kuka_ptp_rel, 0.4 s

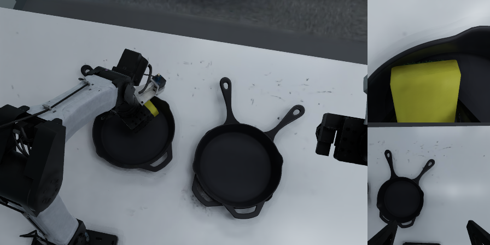R joints -13 77 97 -84 -7 -12, 276 -274 305, 45 2 -89, 1 -100 -2, 95. L joints -11 106 65 -41 0 26, 347 165 24, 14 -3 -99, -59 -81 -6, 65. Camera 58 -25 811, 35 7 -93, 19 -98 0

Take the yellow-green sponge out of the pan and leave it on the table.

L: PTP_REL {A1 0.05, A2 -0.91, A3 1.72, A4 -2.66, A5 0.01, A6 0.01}
L: GRIP(59.4)
